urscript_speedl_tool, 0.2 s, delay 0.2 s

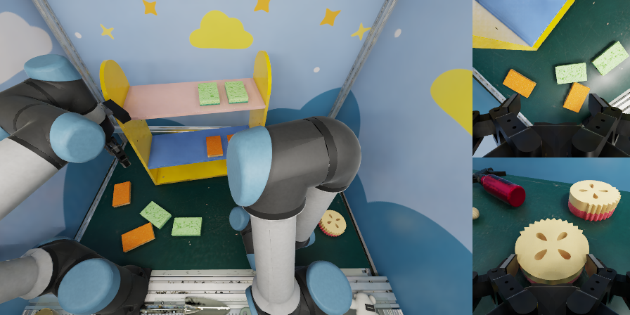R 236 769 314, 76 59 28, 34 0 -94, 85. L -368 472 381, 0 100 2, 77 1 -64, 85. Camera 800, 1 78 63, 100 -2 0

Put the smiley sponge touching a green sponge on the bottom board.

speedl(in_tool([-0.002, -0.001, 0.003, 0.00, 0.00, 0.00]), a=5) # right
rq_move(120) # right
speedl(in_tool([0.000, 0.000, 0.000, 0.00, 0.00, 0.00]), a=5) # left
rq_move(0) # left
